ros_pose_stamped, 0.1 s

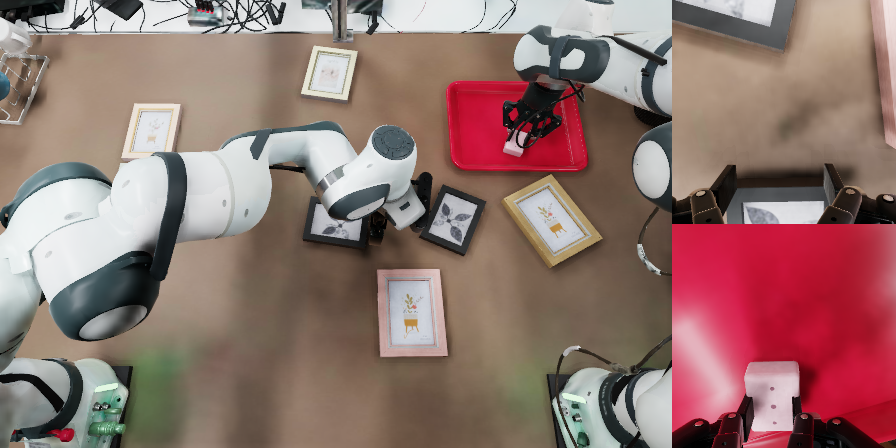R 614 -444 31, -26 9 -96, -35 -94 0, 35. L 378 -87 40, 0 0 -100, -99 14 1, 75. Camera 10 -22 973, 36 3 -93, 2 -100 -3
right_pose: {position: {x: 0.6140, y: -0.4439, z: 0.0312}, orientation: {x: -0.974, y: 0.178, z: 0.140, w: 0.023}}
right_gripper: {position: 0.0352}
left_pose: {position: {x: 0.3776, y: -0.0872, z: 0.0403}, orientation: {x: 0.656, y: -0.755, z: -0.003, w: 0.001}}
left_gripper: {position: 0.0746}

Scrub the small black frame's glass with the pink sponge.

right_gripper: {position: 0.0075}
left_pose: {position: {x: 0.3776, y: -0.0873, z: 0.0404}, orientation: {x: 0.656, y: -0.755, z: -0.003, w: 0.000}}
left_gripper: {position: 0.0743}
